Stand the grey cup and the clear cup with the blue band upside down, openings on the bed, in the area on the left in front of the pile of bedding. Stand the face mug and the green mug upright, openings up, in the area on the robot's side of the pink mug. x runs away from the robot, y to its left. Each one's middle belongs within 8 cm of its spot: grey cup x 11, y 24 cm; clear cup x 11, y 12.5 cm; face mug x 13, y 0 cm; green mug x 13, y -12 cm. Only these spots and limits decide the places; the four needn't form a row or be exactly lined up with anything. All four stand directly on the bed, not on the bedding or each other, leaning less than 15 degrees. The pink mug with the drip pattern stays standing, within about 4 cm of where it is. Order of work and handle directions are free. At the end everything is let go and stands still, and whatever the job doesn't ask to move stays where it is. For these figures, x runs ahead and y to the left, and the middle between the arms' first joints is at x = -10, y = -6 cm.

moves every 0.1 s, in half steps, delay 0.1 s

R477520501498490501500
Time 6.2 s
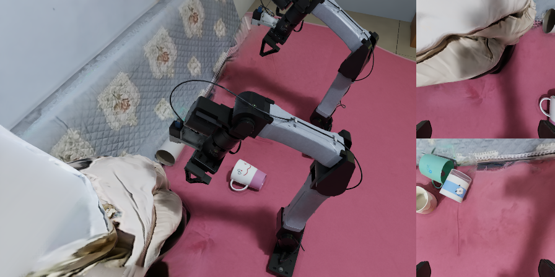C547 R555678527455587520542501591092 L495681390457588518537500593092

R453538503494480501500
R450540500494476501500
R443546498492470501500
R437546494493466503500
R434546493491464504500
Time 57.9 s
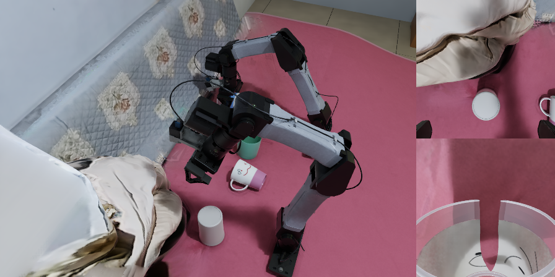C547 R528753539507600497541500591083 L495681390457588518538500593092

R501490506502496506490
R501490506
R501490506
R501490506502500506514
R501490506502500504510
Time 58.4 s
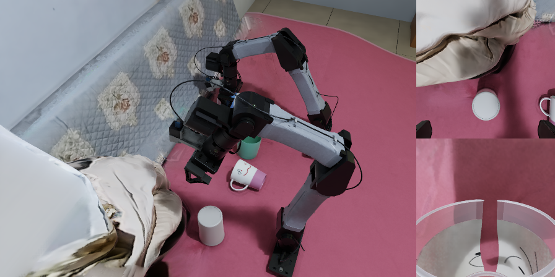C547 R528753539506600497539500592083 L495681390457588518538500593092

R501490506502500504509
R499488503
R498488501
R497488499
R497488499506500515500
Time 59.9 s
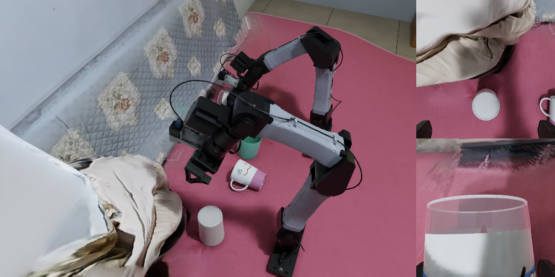C547 R529751540456588521540498592091 L495681390457588518538500593092

R509506490508498529500
R507506491503498518500
R505510491498498505500
R500506496
R497504497
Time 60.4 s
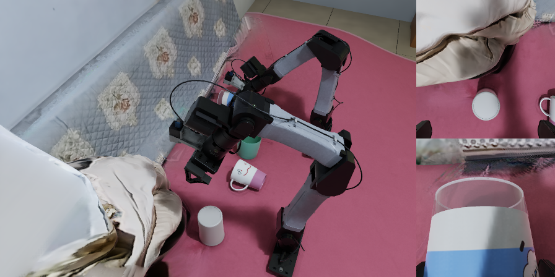C547 R531751539444579526540498592091 L495681390457588518538500593092

R497504497
R497504497
R497504499
R497504499
R500504500
R500504500
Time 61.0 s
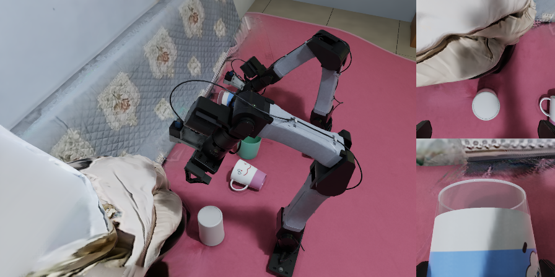C547 R531751539443579525539499592091 L495681390457588518538500593092

R500504500
R500504500
R500504500
R500504500500502500460
R500504500500502500460
R502506499499502498460
R502504499499500498460
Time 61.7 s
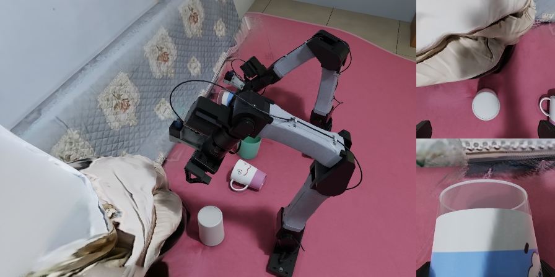C547 R530751539443578525539499592083 L495681390457588518538500593092

R502504499499500498460
R502492499
R502480499
R500452500
R498424501
R492426508504500505490
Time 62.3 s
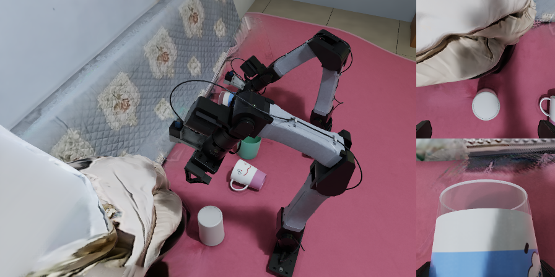C547 R532751538446581522539501592083 L495681390457588518538500593092

R480432515507500512490
R477442517510500513490
R482450514507500512490
R482450514507500512490
R482450514507500512490
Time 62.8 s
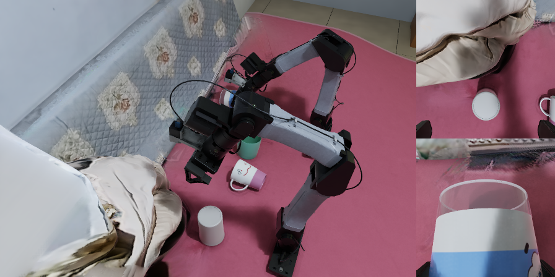C547 R533748537447582522539501592083 L495681390457588518538500593092

R483456512507500510490
R490474507505500507490
R496492502
hold
hold
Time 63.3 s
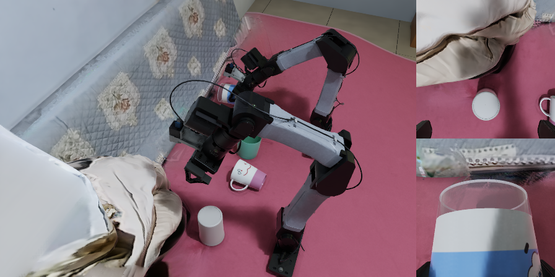C547 R530742539443578525539500592083 L495681390457588518538500593092

R500470485483502501490
R502442469467504503490
R492412440458508509490
R482402418455510511490
R482422408457510505490
R480444402461510499490
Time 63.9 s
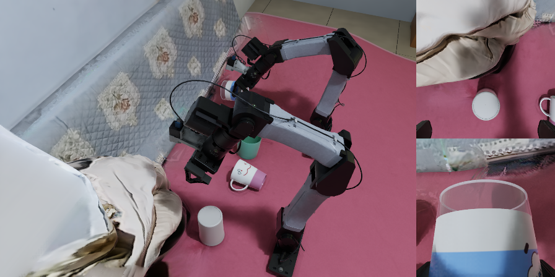C547 R533730530447584510543517588083 L495681390457588518538500593092

R486460406465510495490
R488472431472510497490
R489474433476510495490
R492474425476510491490
R492474410475510487490
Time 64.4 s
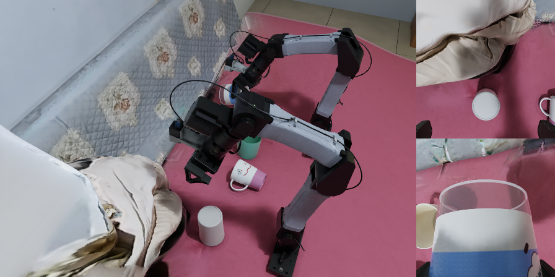C547 R532722514452587496549531582083 L495681390457588518538500593092

R491480432481510491490
R491484434479512487490
R495490426479512481490
R491492413478510479490
R489504433481510482490
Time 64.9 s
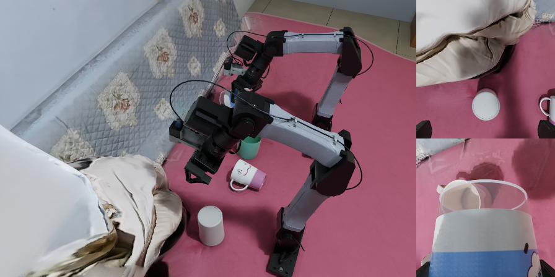C547 R531716499459590486554537576083 L495681390457588518538500593092

R491508434482512477490
R492508425480512474490
R490506411479510472490
R492510430482510479490
R493512427482510477490
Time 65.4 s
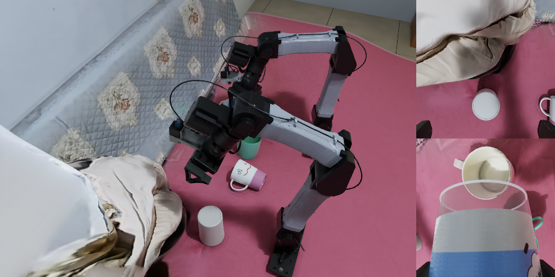C547 R530713484469593478561537570083 L495681390457588518538500593092

R494514420482510473490
R492514405480508469490
R494516424482508473490
R494518424484508472490
R495520417483508470490
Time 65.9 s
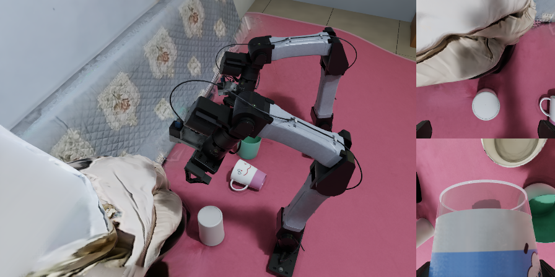C547 R529713470481593470569534564083 L495681390457588518538500593092

R493522403481508467490
R497522423484506472490
R497524423485508470490
R498526418484506468490
R495530402482506464490
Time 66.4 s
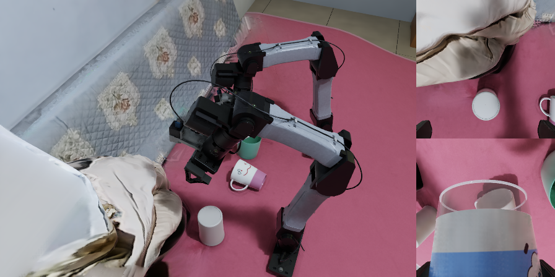C547 R527713456493592462575529559083 L495681390457588518538500593092

R501530421485504470490
R501532421487506469490
R500532418486506467490
R498540403484504463490
R504540422486504467490
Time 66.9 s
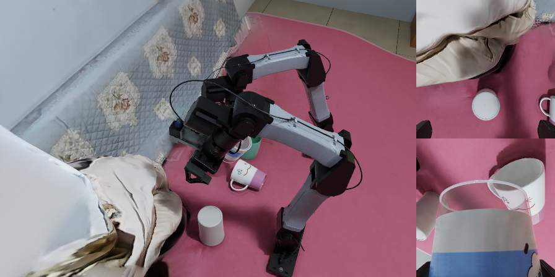C547 R525715440506589454581523555083 L495681390457588518538500593092

R505544424487504469490
R501544421486504467490
R500552409486504462490
R507552425490502465490
R509560431490502467490
